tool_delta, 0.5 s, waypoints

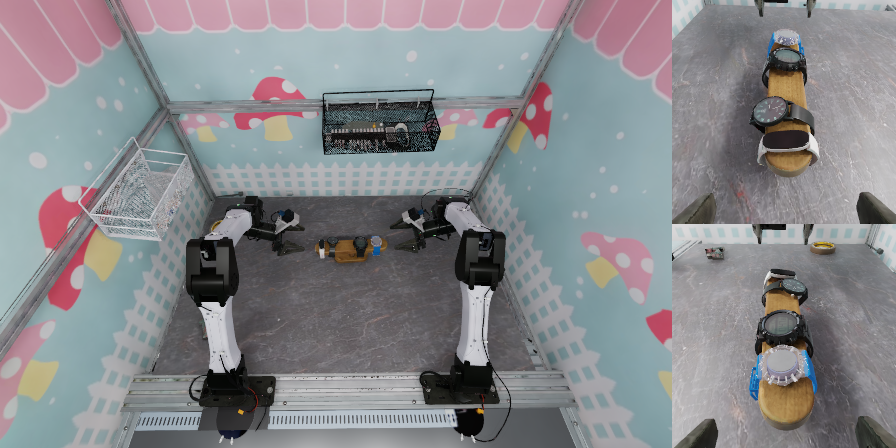R 204 771 554, -95 32 -4, -5 0 100, 84. L -120 758 537, 91 42 4, 5 -2 -100, 82. Camera 888, 0 78 62, 100 0 0

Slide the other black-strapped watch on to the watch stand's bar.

done
